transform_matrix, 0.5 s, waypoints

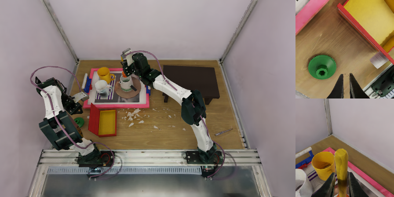R 472 154 268, 68 67 -29, 70 -72 0, 9. L 218 390 148, 2 -26 -97, -65 -74 18, 0. Camera -173 16 950, 51 0 -86, 0 -100 0
right matrix: 0.212 0.697 0.685 0.472 0.203 -0.717 0.667 0.154 0.956 -0.003 -0.293 0.268; gripper: 0.009
left matrix: 0.758 -0.652 0.019 0.218 -0.627 -0.736 -0.255 0.390 0.180 0.182 -0.967 0.148; gripper: 0.000

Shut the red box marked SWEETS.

right matrix: 0.216 0.699 0.682 0.472 0.207 -0.715 0.668 0.154 0.954 -0.003 -0.299 0.266; gripper: 0.000
left matrix: 0.771 -0.636 0.018 0.223 -0.612 -0.749 -0.252 0.345 0.174 0.184 -0.968 0.128
